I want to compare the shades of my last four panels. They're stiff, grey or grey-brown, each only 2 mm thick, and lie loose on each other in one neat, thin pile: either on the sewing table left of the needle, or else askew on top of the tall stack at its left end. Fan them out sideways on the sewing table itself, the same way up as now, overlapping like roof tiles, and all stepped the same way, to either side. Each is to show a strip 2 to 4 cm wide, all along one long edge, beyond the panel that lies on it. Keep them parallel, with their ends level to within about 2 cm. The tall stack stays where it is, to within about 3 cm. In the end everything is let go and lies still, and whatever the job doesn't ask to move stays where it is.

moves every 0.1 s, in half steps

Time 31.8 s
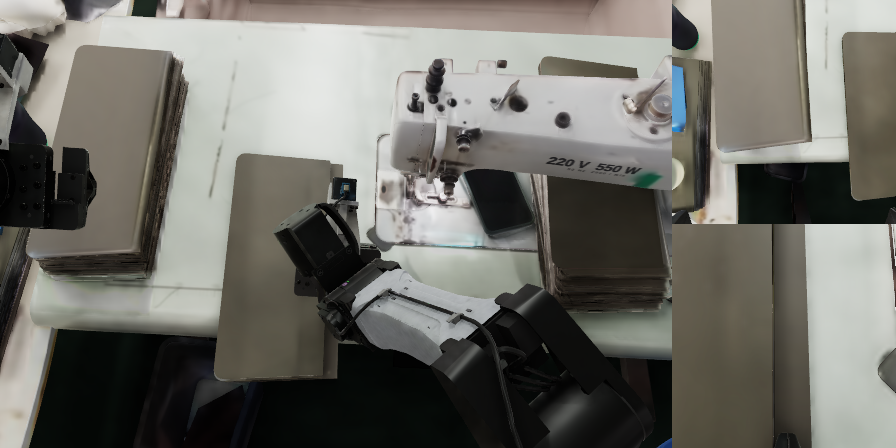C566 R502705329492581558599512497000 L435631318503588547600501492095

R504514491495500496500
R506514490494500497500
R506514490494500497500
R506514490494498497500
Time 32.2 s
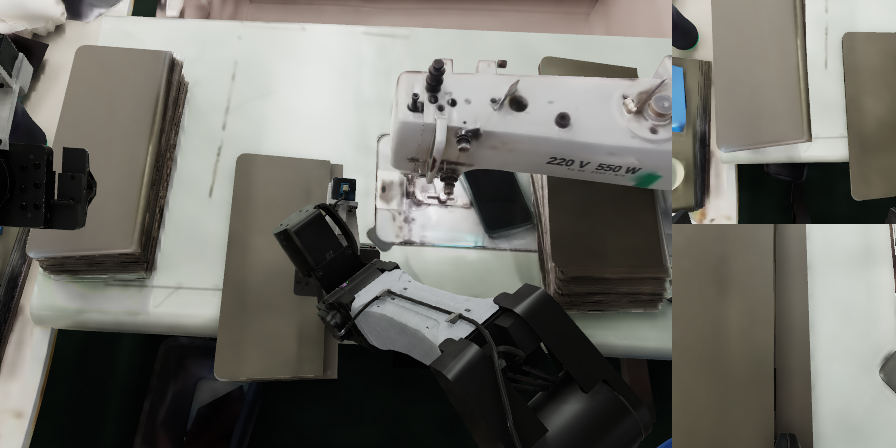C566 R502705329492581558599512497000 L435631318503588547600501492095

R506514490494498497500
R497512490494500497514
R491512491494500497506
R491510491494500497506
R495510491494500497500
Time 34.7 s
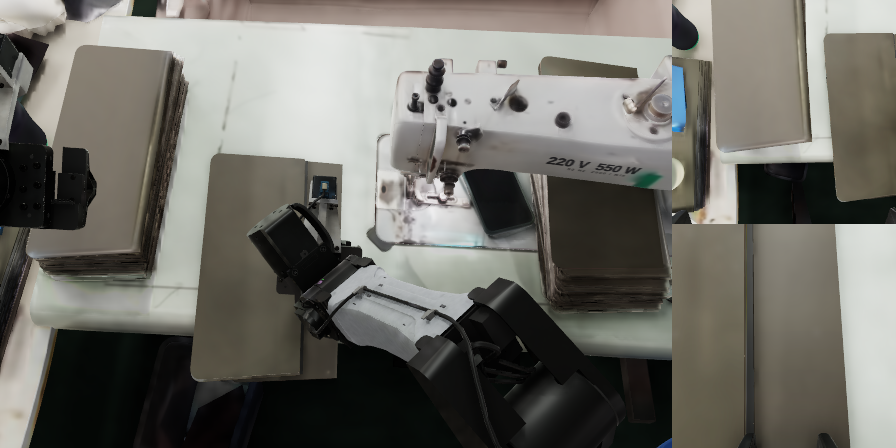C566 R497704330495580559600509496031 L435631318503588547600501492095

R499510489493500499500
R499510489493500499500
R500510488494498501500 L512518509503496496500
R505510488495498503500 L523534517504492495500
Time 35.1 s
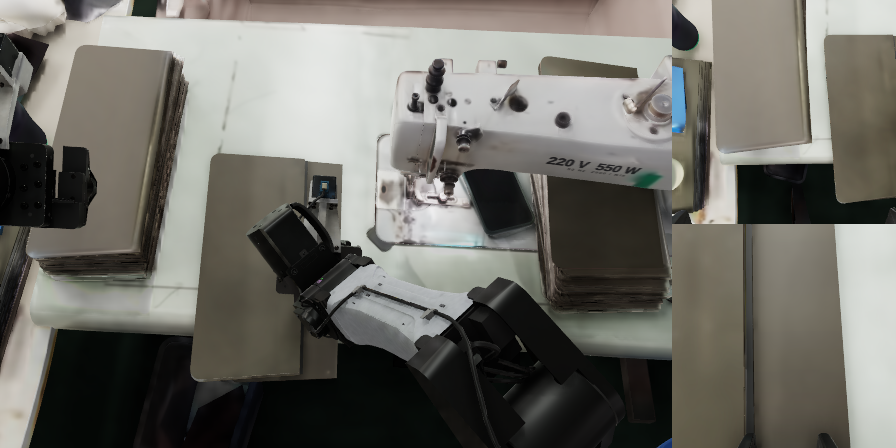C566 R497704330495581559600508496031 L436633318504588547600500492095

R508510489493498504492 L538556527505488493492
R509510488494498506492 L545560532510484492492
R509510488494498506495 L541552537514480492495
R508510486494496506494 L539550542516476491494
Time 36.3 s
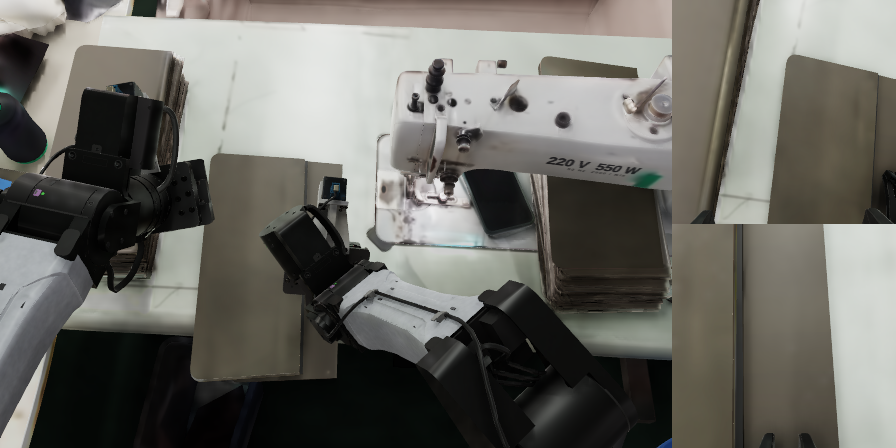C566 R499705330492579560599513496013 L458663331503584554599489511072

R514510483490496503493 L532568542512480493500
R515510482490496503493 L528566544514480492500
R514510483492494502500 L526566538512482493500
R509508484492494502496 L519568535511486494495
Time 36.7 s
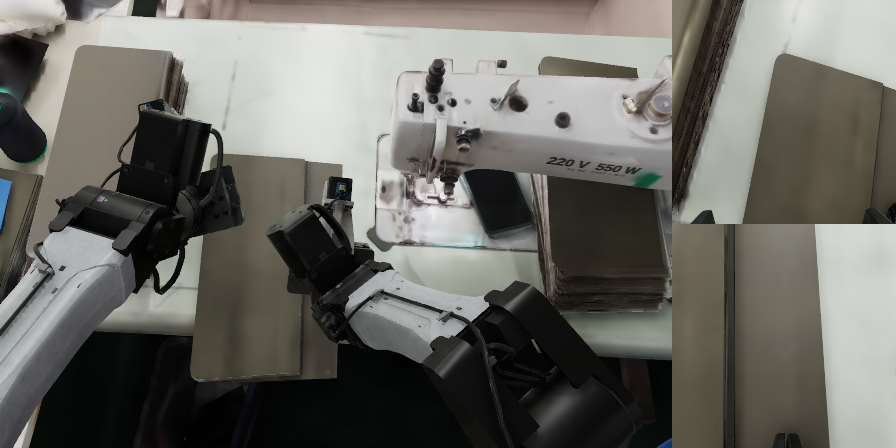C566 R500705330491580560599515495001 L463675336502583556597486518071

R509508484492494502500 L512562530510488497495
R507508483491494500500 L506556524510490497500
R507508483493494499500 L504548520509492500500
R507508483493494499500 L504536516507496501500
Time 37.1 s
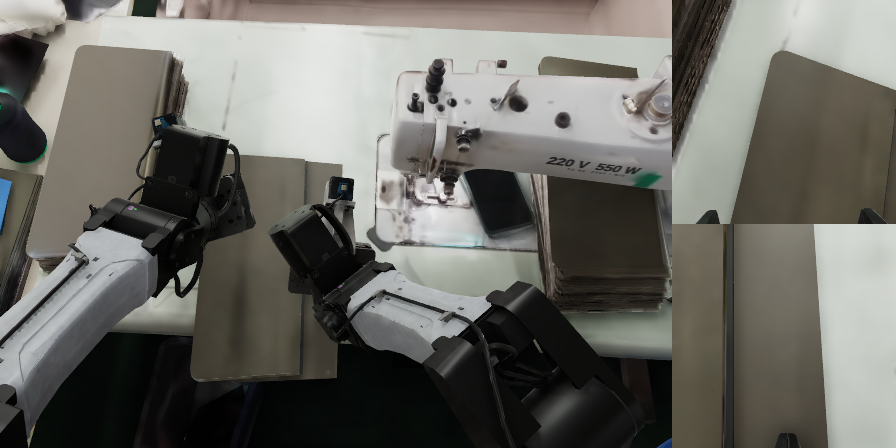C566 R500705330491580560599515495000 L464683339501581558596484521068

R507508485493494499500 L502530512507496501500
R509508484493494499500 L500528509
R509508484493494499500 L498528505
R507508483493494499500 L497530504
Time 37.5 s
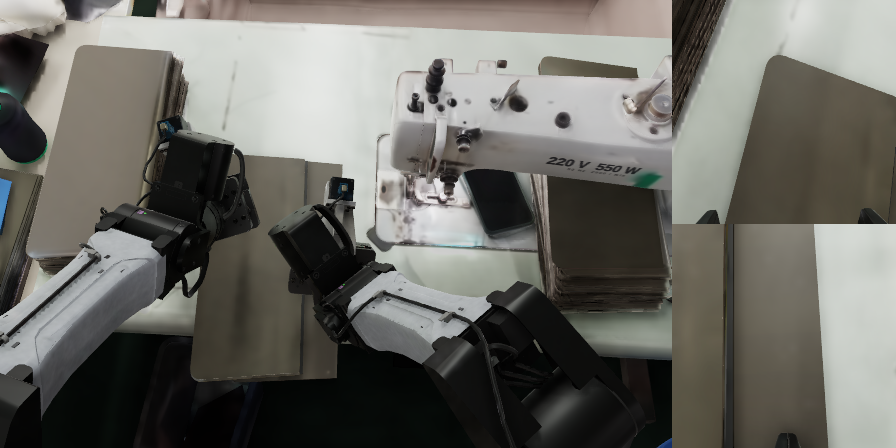C566 R500705330491579560599515495000 L465686341501580560596482521068

R507508483493494499500 L498530501
R507508483492494498500 L497530499
R507508485492494498500 L496528497
R509508484490494499500 L496522497
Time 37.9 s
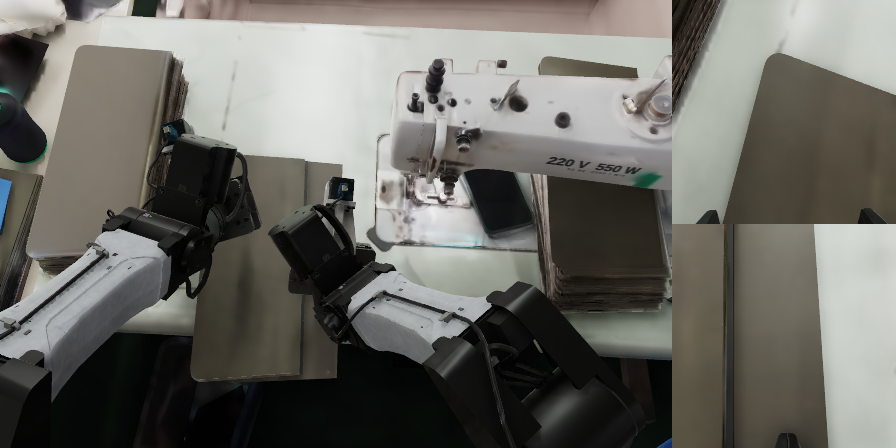C566 R500705330491579560599516495000 L465689342501579561596482521068

R510508485492494498500 L495518496
R507508485492494498500 L494516494
R507508483492494498500 L494516494
R507508483492494498500 L495516491
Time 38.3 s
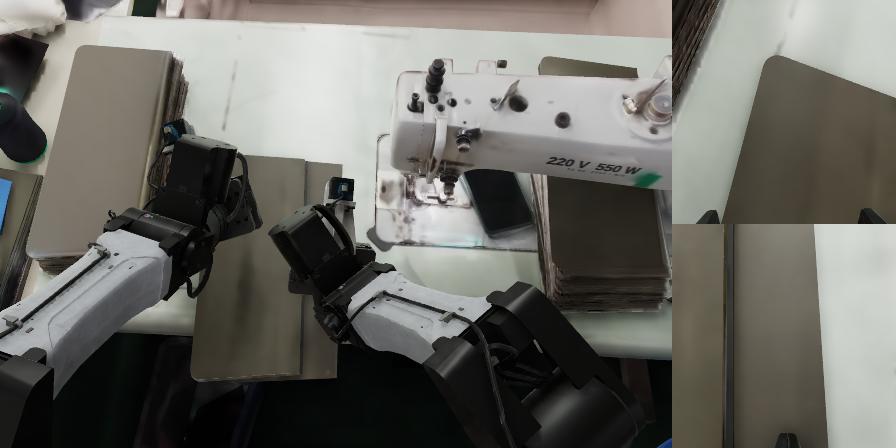C566 R500705330490579560599515495000 L465689342502579561596482521068

R507508485490494499500 L495516491
R510508485492494498500 L495514491
R509508484492494498500 L495508496
R507508483492494498500
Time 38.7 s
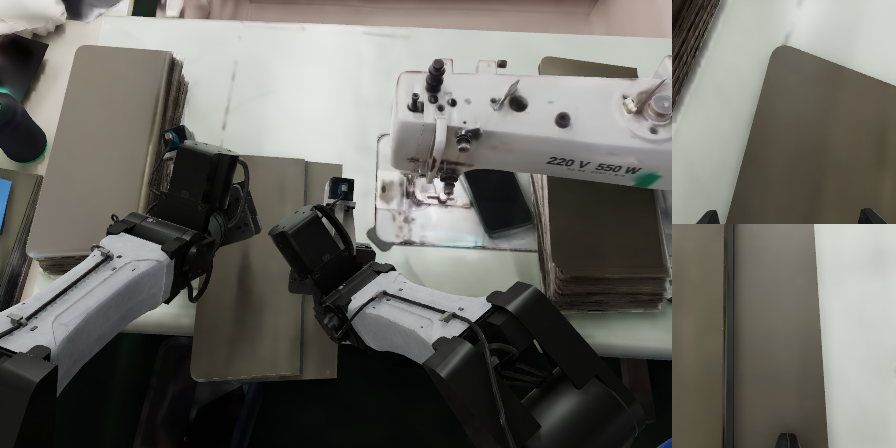C566 R500705330490579560599515495000 L465691341500580560596483522068

R507508483490494499500
R507508485492494498500
R509508484492494498500
R507508485490494499500
R507508485492494498500 L497516499
R507508485493494499500 L493532499
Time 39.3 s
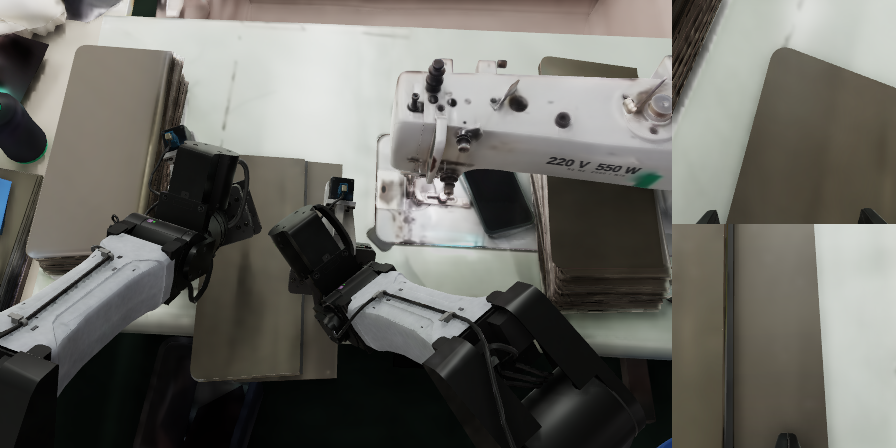C566 R500705330490579560599515495000 L464692341500580561596483522068

R507508483493494499500 L491546500
R507508485490494499500 L492546502
R507508485490494499500 L497526506
R507508485490494499500 L497516511
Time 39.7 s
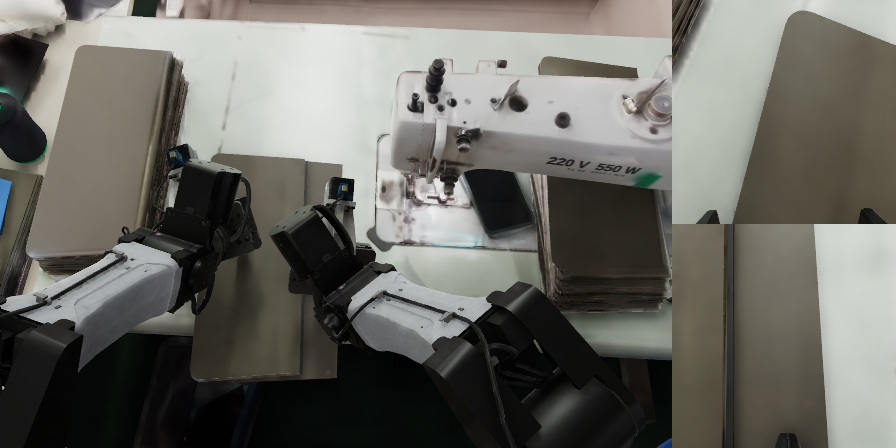C566 R500705330490579560599516495000 L464699340499581559596485523068

R507508483492494498500 L500512512
R507508483492494498500 L500512509
R507508485492494498500 L499514507
R509508484492494498500 L498512505
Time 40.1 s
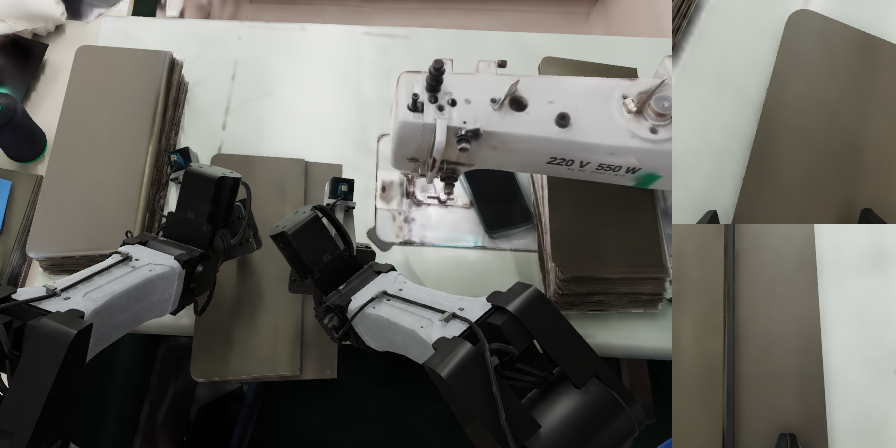C566 R500705330490579560599516495000 L464702340499580560596484522068

R509508484492494498500 L500512504
R507508485492494498500 L499512503
R509508484492494498500 L499512503
R507508485492494498500 L499510503
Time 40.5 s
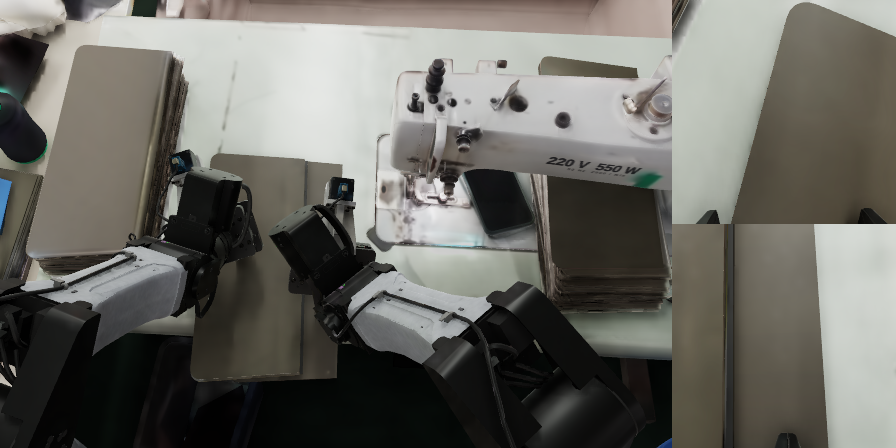C566 R500705330490579560599516495000 L464704341499580561596484522068

R507508485492494498500 L499508503
R507508485492494498500 L498506501
R509508484492494498500 L497506499
R509508484492494498500 L498506496
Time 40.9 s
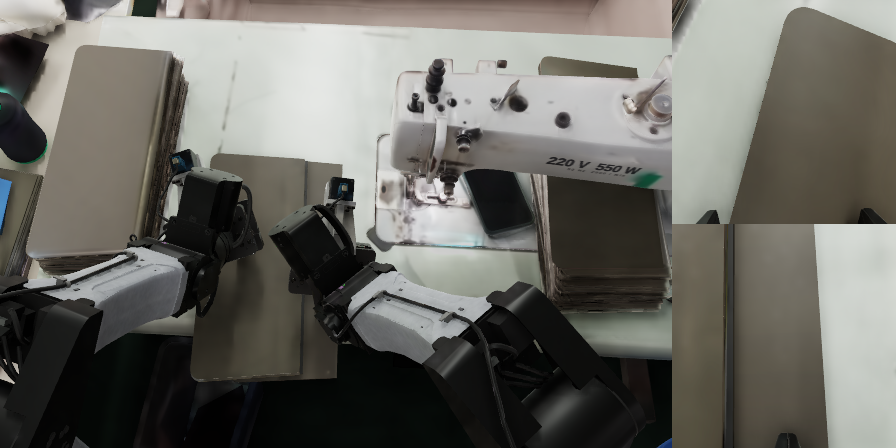C566 R500705330490579560599516495000 L464704341500579562596483522068

R507508485492494498500 L498506496
R507508485492494498500 L498506496
R507508485492494498500 L498506496
R509508484492494498500 L498506496
R509508484492494498500 L500506496
R509508484492494498500 L500506496
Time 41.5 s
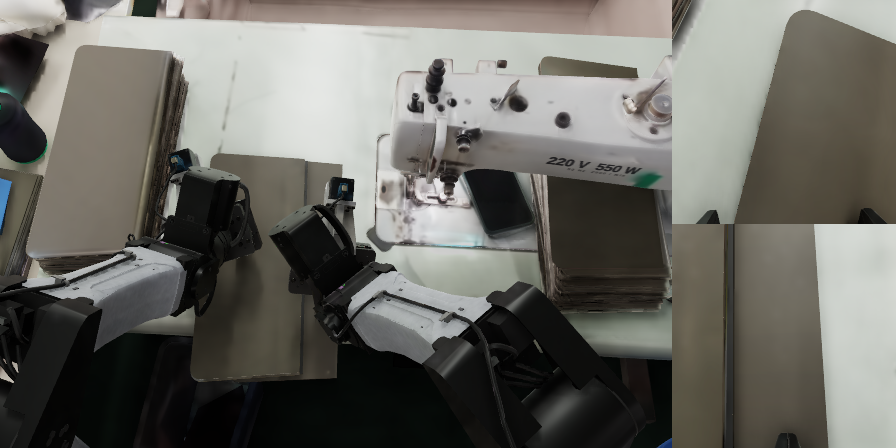C566 R500705330490579560599516495000 L463704342500579562596483522068

R507508485492494498500 L502506495
R507508485492494498500 L502506495
R507508485492494498500 L500506496
R509508484492494498500 L500506496
R509508484492494498500 L500506496
R507508485490494499500 L500506496
R507508485492494498500 L500504496
R507508483492494498500 L504504495
R507508483492494498500 L511504494
R509508484492494498500 L516504496
R510508485492496498500 L518504495
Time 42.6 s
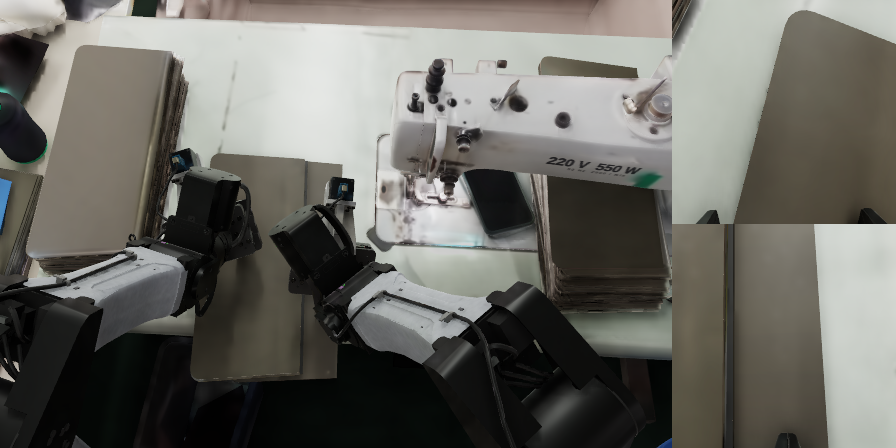C566 R500705330490579560599516495000 L463704342499579562596484521068

R509508484492496498500 L522504495
R507508485492494498500 L528504496
R509508484492494498500 L529502495495500496500
R510508485492496498500 L531502494495500496500
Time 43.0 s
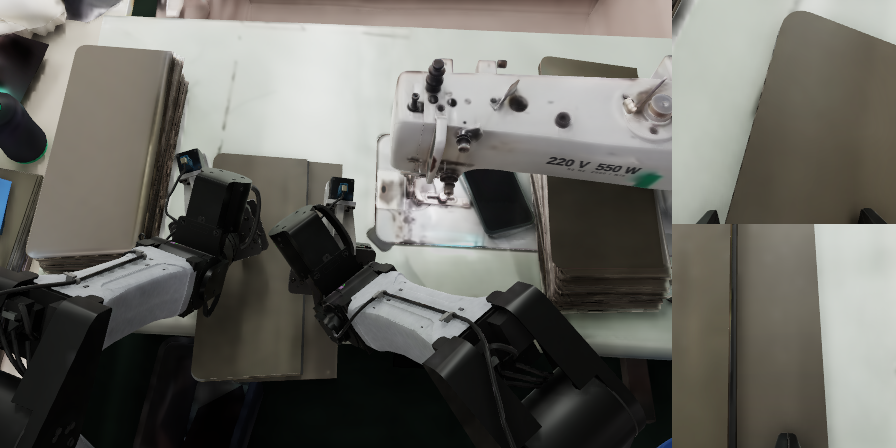C566 R500705330490579560599516495000 L465704342498578562597486521068

R509508484492494498500 L531502494494500494500
R509508484492494498500 L533502493494500494500
R509508484492494498500 L527502495494500494500
R509508484492494498500 L521502493494500494500
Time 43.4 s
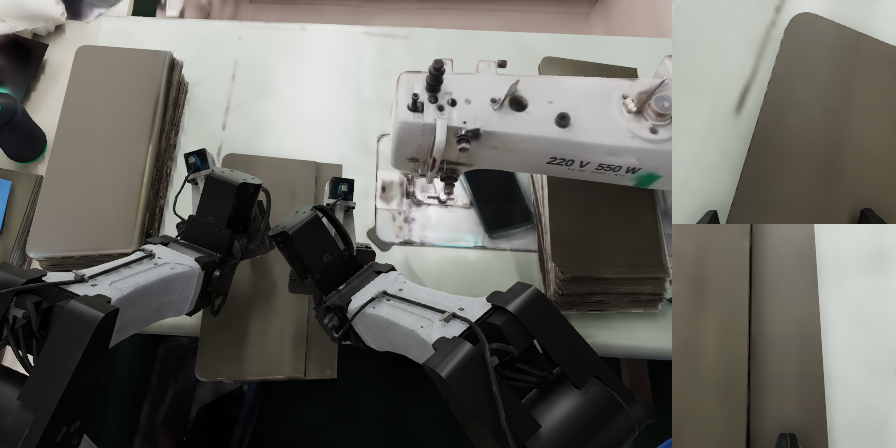C566 R500705330490579560599516495000 L467704342498578562597486521068

R509508484492494498500 L517502493494500494500
R509508484492494498500 L517502493495500496500
R507508485492494498500 L517502493495500496500
R507508485492494498500 L517502493495500496500
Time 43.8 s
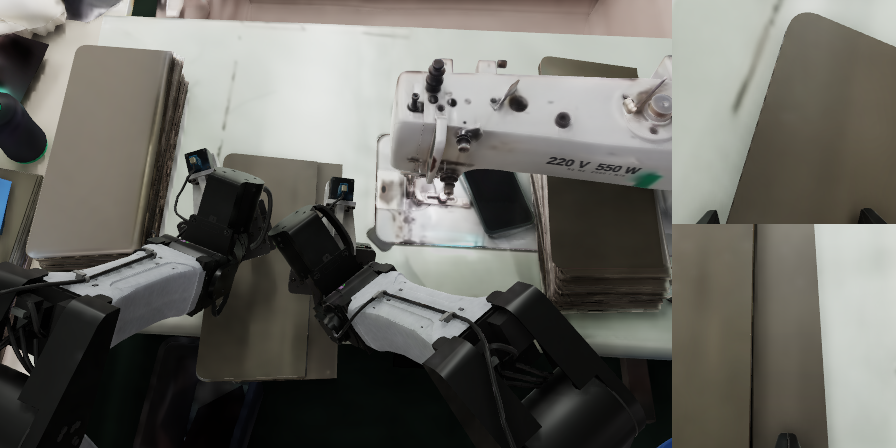C566 R500705330490579560599516495000 L468704342498578562596485522068

R507508485492494498500 L515502494495500496500
R507508485492494498500 L509502495
R507508485492494498500 L505504497
R507508485492494498500 L504504498
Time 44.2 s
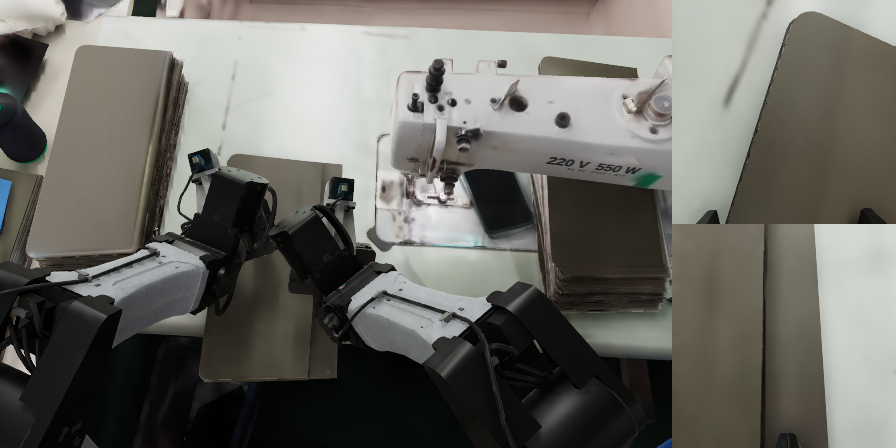C566 R500705330490579560599516495000 L469704342499579561596484522068

R509508484492494498500 L504504498
R509508484492494498500 L498502492495506498500
R507508485492494498500 L492500486492508498500
R507508485492494498500 L493500474489512497500
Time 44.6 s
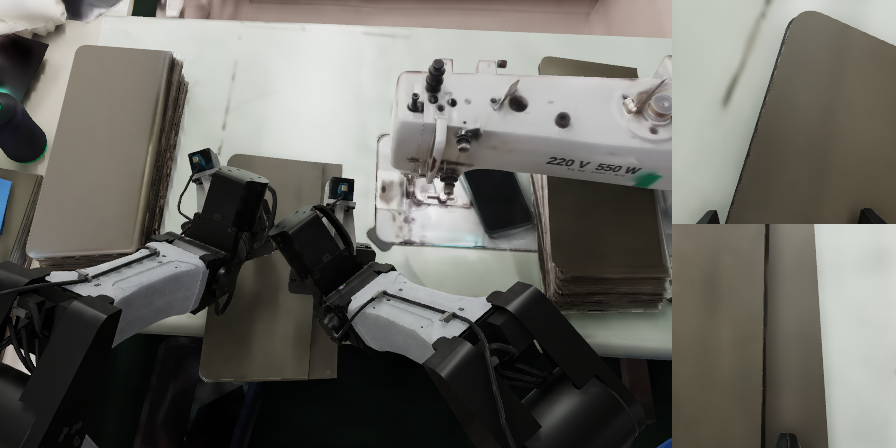C566 R500705330490579560599516495000 L469704341500580561596484522068

R509508484492494498500 L496500463486518496500
R509508484492494498500 L496500455486518496500
R507508485492494498500 L495502453486518499500
R507508485492494498500 L498502462489514501500
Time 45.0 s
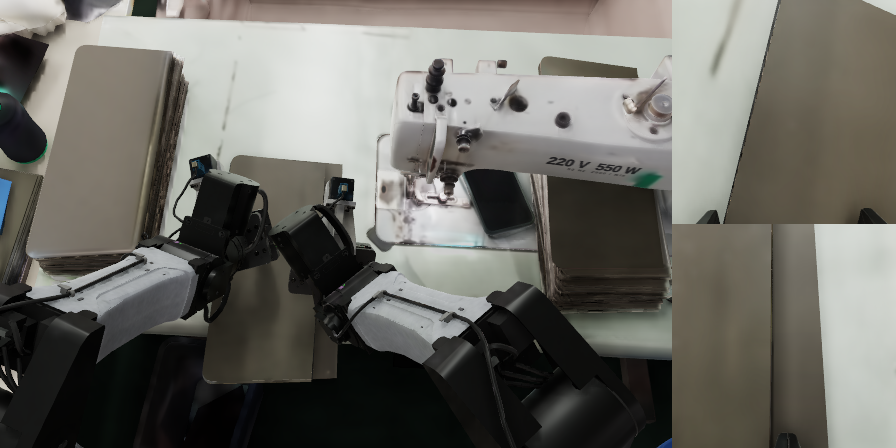C566 R500705330490579560599516495000 L471704337507583556597481516068

R507508485492494498500 L502504474493510504500
R507508485492494498500 L503504480497506504500
R509508484492494498500 L502504483497504504500
R509508484492494498500 L505504484497504504500
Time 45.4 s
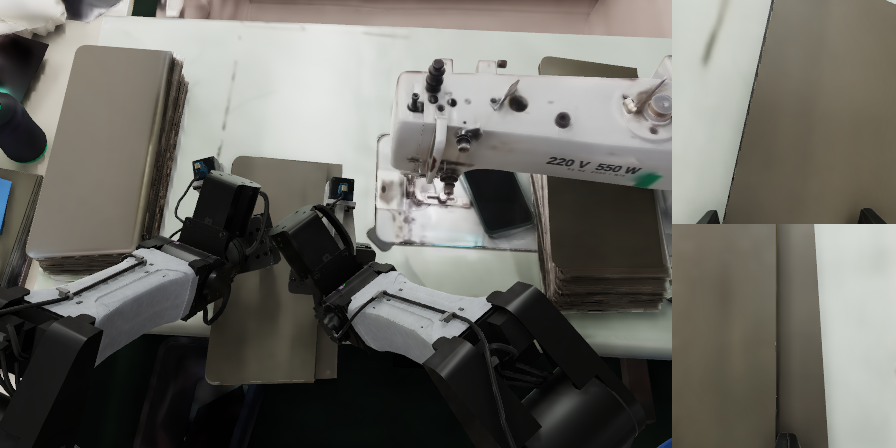C566 R500705330490579560599516495000 L471704336508583555597481515068

R509508484490494499500 L503504485
R507508485490494499500 L502502487
R507508483492494498500 L502502487
R507508483492494498500 L496498489
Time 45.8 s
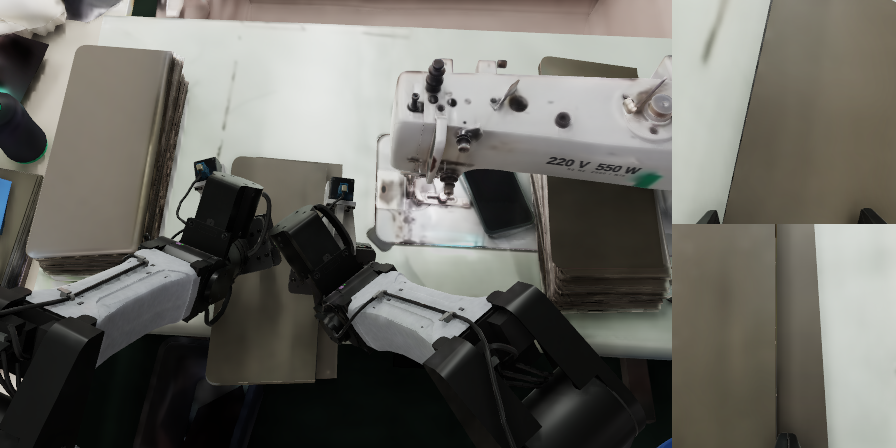C566 R500705330490579560599516495000 L472704336507583555597482514068

R507508483492494498500 L487496489
R507500485492496498500 L483484489
R505492484492496498500 L480474488
R509482484492496498500 L482448492
R515472485492496498500 L479424500
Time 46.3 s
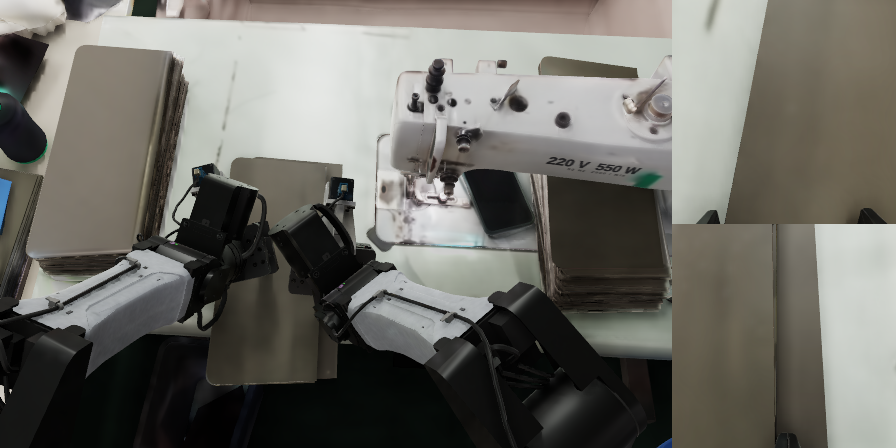C566 R500705329490581558599515496000 L471704331509587548597482514068

R517472493495496498500 L483394511509500504500
R517470502498498496500 L486370524518500504500
R514468513 L487366526520500503500
R513470516 L479370516518502504500
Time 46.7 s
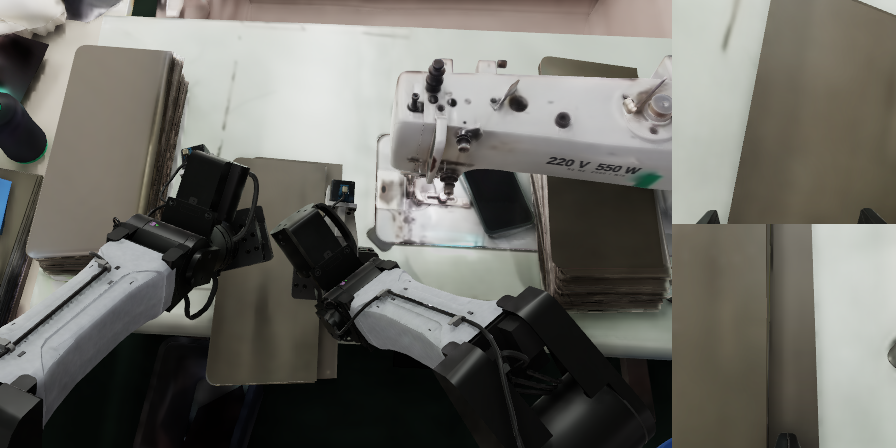C566 R501705327491583554599513496000 L471690330510588547597481514068

R513474516 L474376510515502506500
R510474515506498499500 L470378507514502508500
R510478515507500501500 L462378505515504510504
R510480515507500501500 L454380500515506510500
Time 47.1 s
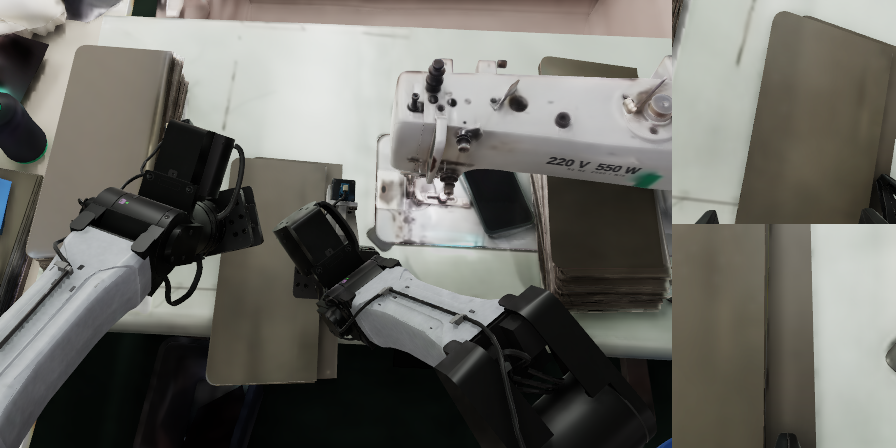C566 R501705327490584554599513497000 L468677329509588546597482514070

R510482515507500501500 L446384498515508510500
R512484514506500499500 L442384493516510512506
R511488512 L438388491514514513506
R511490512 L437392489515514515500
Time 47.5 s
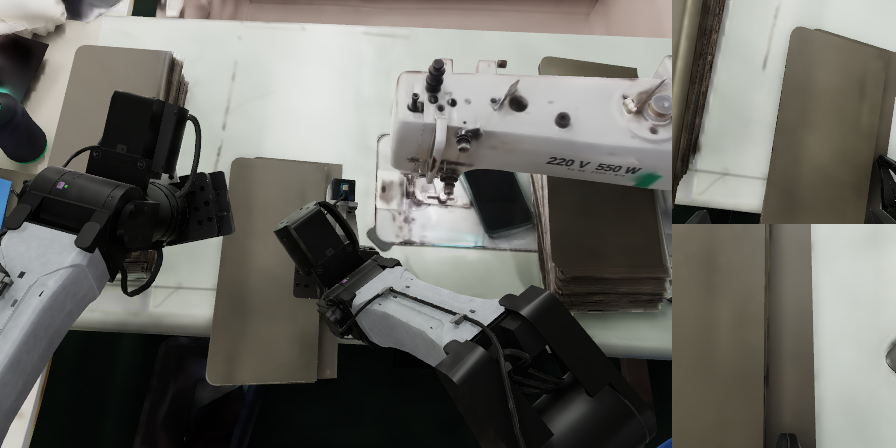C566 R501705327490584554599513497000 L461664327509589545598485511076

R511492512 L433394486513516516506
R511494512 L432396485514518517506
R511496512 L431398483514518517500
R511498512 L429400479514520517507
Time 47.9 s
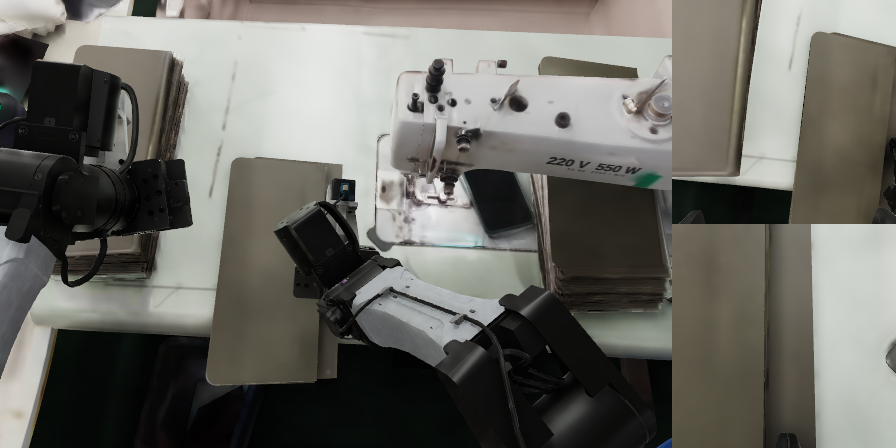C566 R501705327490584554599513497000 L452653324507590543599489507083

R513500511 L430402477514522517507
R513502511 L434406479514522517500
R512502509 L450424484516518516500
R512504509 L459434488515518515506
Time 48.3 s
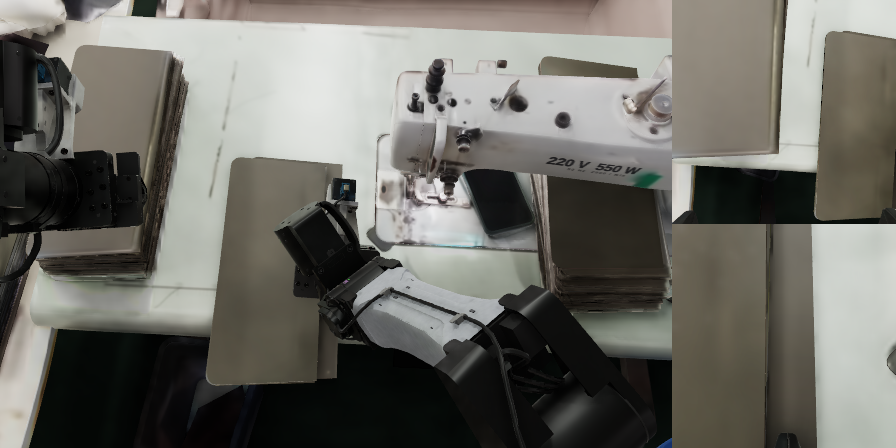C566 R501705328490583555599514497000 L444644320507590542600492501089

R514506508 L463442491513516516506
R514506508 L460438494515514515500
R515506506 L463442500517512514500
R515508506 L468452499516510512500
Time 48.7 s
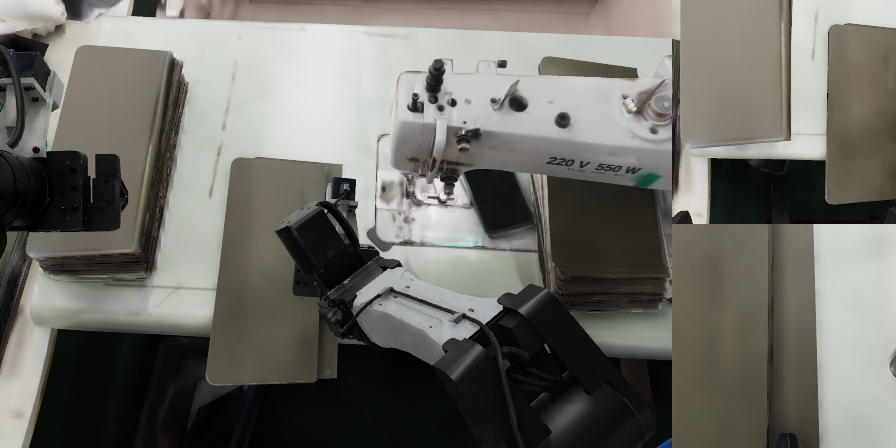C566 R501705328489583555599515497000 L440639318507591541600494497093

R514508504 L471456502516510512500
R515508503 L473456505517508514500
R515508503 L472456506517508514500
R515508503 L472456506517506514500
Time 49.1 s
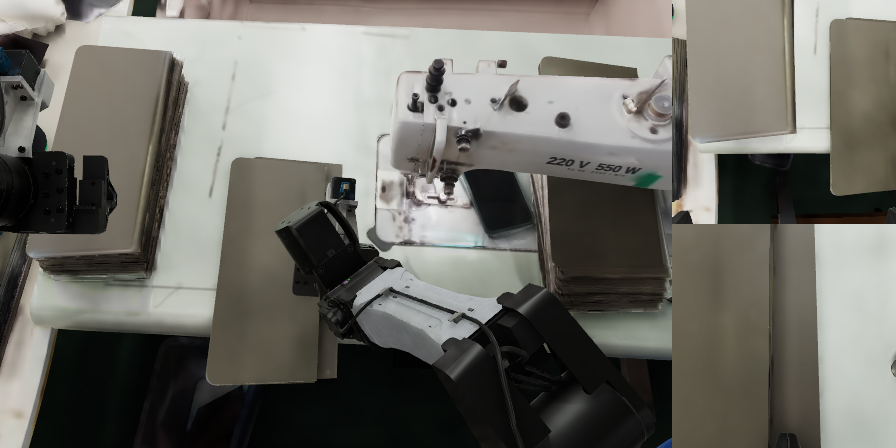C566 R501705329489582556599515497000 L438637317507591540600495495093

R517510502 L472456506518506513500
R515510503 L475460509518506513500
R517510502 L481464511517506511500
R516510500 L482466512517504511500
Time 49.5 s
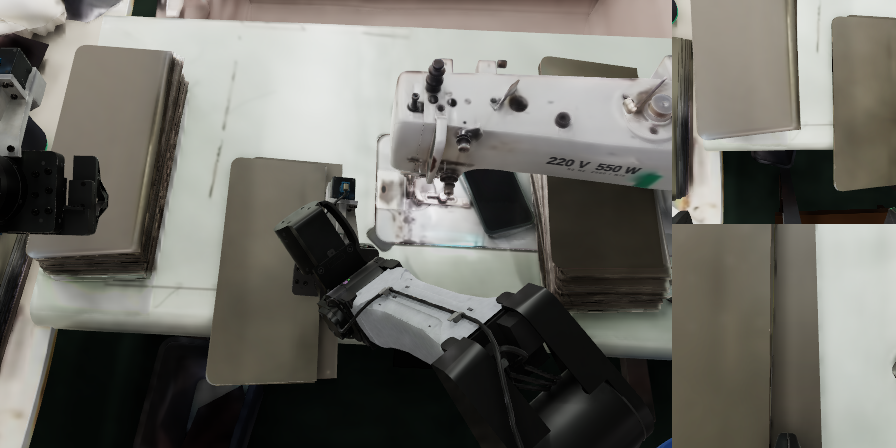C566 R501705329489582556599515497000 L437636316507592540600495493093

R516510500 L483468514517504511500
R516510500 L482468512520502512500
R516510500 L483466514520502512500
R516510500 L483468514519502510500
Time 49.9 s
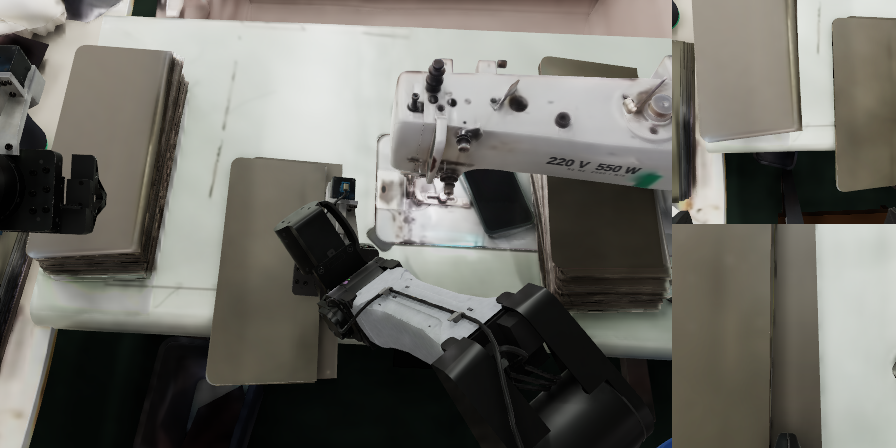C566 R501705329489582556599515497000 L437635317507591541600496492093

R516510500 L485472510516500509500
R516510500 L489482506511500508500
R516510500 L495492503505500504500
R516510500
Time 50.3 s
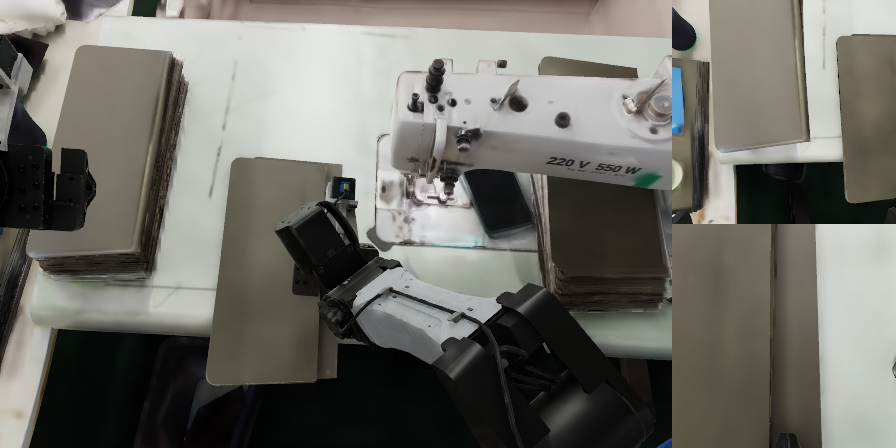C566 R501705329489582556599515497000 L435631318504588547600500491094

R516510500
R516510500
R516510500
R516510500
R516510500
R516510500
R516510500
R516510500
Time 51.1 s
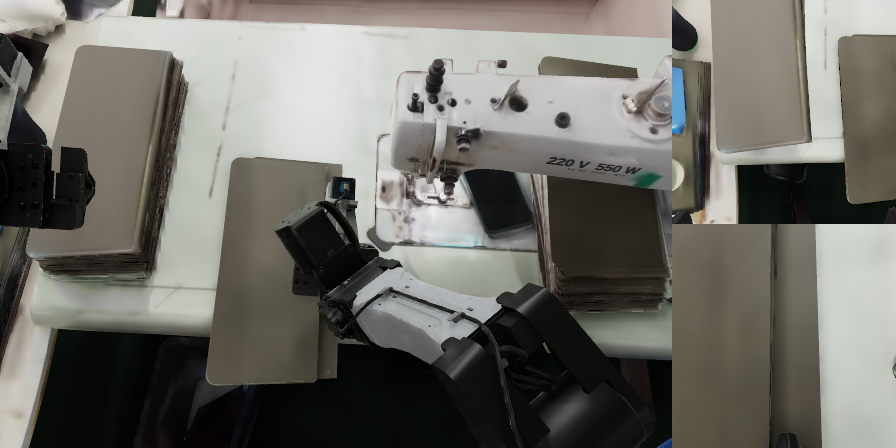C566 R501705329489582556599515497000 L435631318504588547600500491094

R516510500
R516510500
R516510500
R512510500501500502500
R507510501500500509500
R504508500499500514514
